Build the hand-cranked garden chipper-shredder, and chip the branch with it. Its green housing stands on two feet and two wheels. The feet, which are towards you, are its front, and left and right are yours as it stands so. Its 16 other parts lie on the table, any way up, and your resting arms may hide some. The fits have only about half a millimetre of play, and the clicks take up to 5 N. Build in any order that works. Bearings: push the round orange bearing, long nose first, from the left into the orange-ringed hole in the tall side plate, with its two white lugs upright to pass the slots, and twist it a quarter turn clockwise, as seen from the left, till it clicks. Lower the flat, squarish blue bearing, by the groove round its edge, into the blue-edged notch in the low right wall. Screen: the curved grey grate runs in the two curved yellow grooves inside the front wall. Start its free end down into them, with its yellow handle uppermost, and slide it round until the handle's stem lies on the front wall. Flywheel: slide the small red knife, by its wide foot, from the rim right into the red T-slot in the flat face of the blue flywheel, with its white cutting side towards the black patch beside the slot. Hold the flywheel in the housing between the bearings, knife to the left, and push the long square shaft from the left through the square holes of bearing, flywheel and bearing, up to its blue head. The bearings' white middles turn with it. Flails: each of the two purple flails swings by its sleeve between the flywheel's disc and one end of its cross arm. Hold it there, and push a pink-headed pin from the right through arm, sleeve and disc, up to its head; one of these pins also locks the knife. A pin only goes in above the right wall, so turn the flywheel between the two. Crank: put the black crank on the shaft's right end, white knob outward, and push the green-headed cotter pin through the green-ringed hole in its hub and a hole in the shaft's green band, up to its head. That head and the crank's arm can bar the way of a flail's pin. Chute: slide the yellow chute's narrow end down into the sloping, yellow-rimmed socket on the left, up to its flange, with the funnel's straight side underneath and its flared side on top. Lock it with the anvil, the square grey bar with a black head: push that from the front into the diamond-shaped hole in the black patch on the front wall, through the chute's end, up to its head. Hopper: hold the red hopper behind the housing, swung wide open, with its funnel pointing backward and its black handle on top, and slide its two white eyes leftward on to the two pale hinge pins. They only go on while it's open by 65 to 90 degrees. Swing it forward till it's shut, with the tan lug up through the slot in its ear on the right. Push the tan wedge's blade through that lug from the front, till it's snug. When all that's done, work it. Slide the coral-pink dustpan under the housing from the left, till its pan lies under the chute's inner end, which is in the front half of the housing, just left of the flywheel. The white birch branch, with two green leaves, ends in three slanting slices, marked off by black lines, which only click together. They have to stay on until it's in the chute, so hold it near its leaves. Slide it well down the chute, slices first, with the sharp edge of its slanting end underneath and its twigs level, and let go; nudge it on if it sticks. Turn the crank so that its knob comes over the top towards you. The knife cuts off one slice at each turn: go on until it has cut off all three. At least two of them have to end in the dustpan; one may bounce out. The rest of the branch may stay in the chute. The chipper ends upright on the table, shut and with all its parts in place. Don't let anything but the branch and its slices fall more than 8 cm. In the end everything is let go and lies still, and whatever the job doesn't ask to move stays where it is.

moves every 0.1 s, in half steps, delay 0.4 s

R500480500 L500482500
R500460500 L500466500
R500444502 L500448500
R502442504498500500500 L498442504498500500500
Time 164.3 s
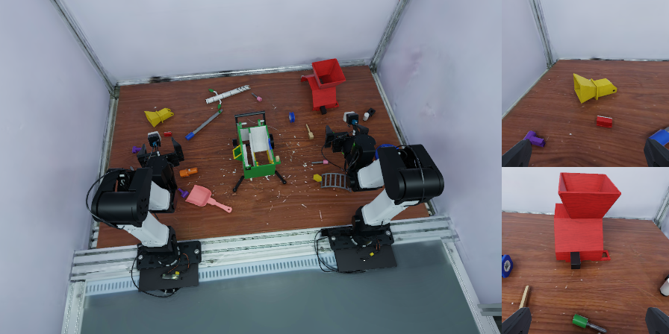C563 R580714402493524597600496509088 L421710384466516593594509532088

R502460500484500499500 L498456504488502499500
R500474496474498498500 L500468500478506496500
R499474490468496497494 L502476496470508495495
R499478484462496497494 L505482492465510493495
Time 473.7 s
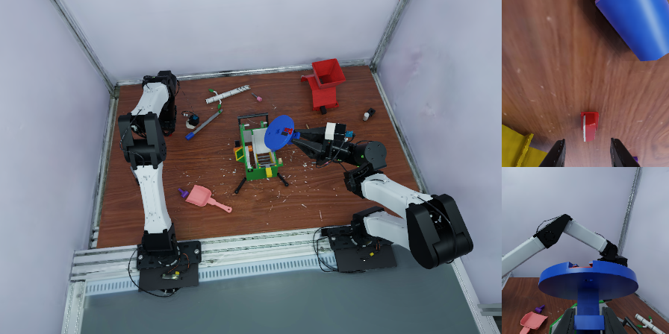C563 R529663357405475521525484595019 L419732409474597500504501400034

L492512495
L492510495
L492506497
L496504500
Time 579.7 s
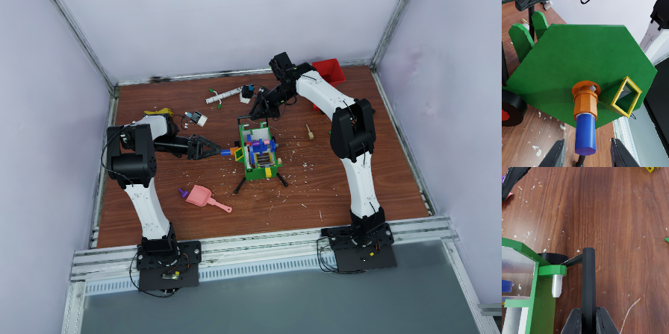C563 R501706404429570490487501599010 L476704372598517496510429430034

L525504508
L523502516506498499500
L518504518504496498500
L521504514
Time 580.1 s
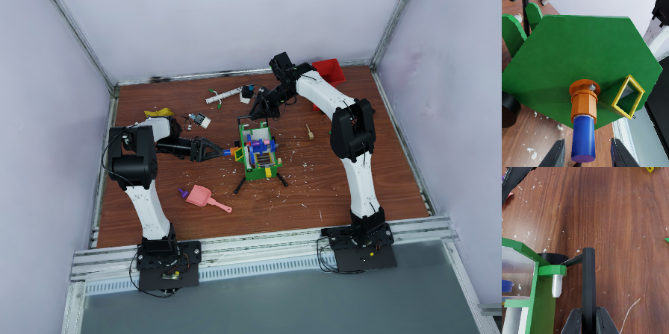C563 R501706404429570490487501599010 L480706370598518494509428431034

L521498512506498499500
L519496516506498497500
L517496516506498497500
L515498513506498499500
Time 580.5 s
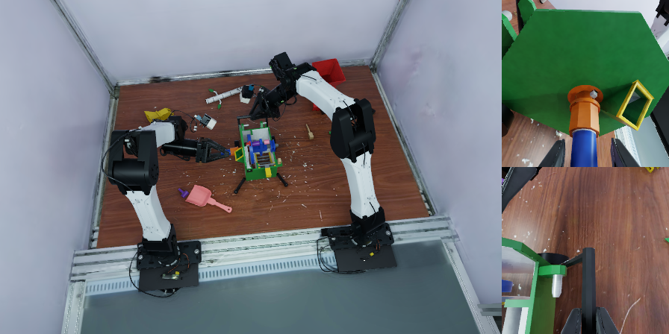C563 R501706404429570490487501599010 L484707370598519494509428431034

L515496513506498499500
L509492513506498499500
L505494512506498499500
L501494512506498499500
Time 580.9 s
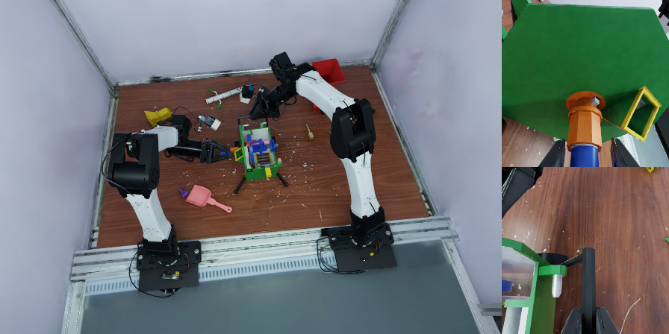C563 R501706404429570490487501599010 L487708370598518494509427432034

L499496508506498499500
L499496508506498499500
L499496506506498499500
L499494506506498499500
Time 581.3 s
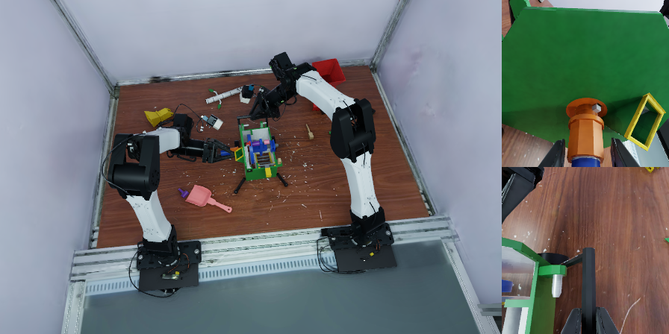C563 R501706404429570490487501599010 L488708370598518494509428432034

L499496506
L500498504
hold
hold
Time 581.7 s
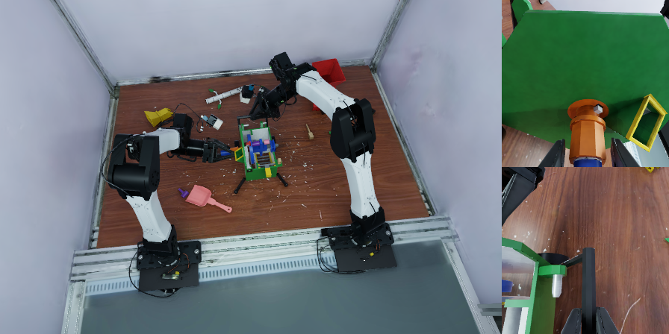C563 R501706404429570490487501599010 L488707371598518495510429431034

L500500500500500500495
L500500500500500500495
L500500500500500500495
L500500500500500500495
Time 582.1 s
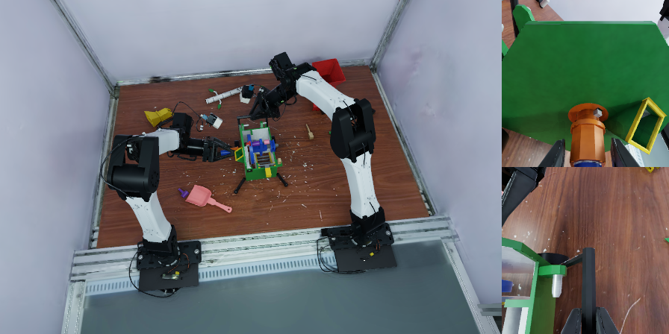C563 R501706404429570490487501599010 L488707372598518496510430429034

L500500500500500500495
L500500500500500500495
L500500500500500500495
L500500498500500500495
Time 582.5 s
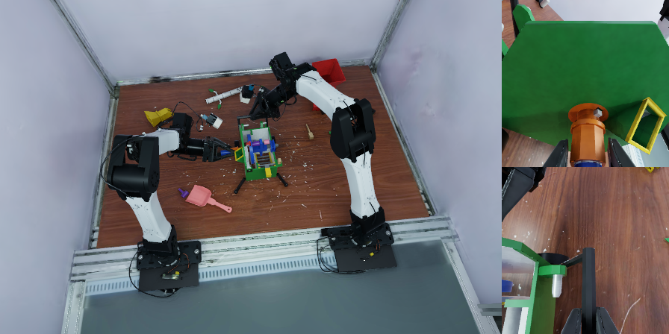C563 R501706404429570490487501599010 L488707372598518496510430429027

L500500498498500500495
L500500498498500500495
L500500498498500500508
hold
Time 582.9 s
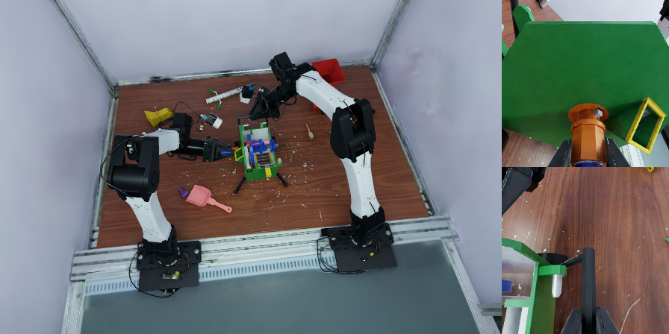C563 R501706404429570490487501599010 L488707372598518496510430429024

hold
hold
L500500500
L502498500
